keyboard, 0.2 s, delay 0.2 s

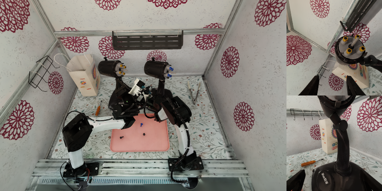R -77 741 572, -87 -14 48, 47 8 88, 90. L -138 548 508, -41 -20 89, 37 85 36, 45. Camera 894, -2 79 61, 100 3 0

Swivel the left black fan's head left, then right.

L> d1 r1
